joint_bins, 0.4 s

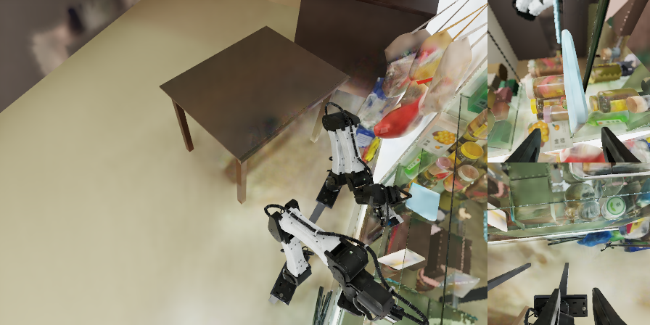R joints -22 63 91 -92 -9 -19, 191 -276 416, 46 -1 -89, -2 -100 0, 32. L joints -41 51 14 14 -71 71, 259 216 284, 85 52 -13, -14 -3 -99, 59. Camera -51 -518 1315, -27 46 -85, 86 51 0

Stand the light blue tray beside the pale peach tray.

128 128 128 128 128 128 87 137 144 121 161 133 143 161
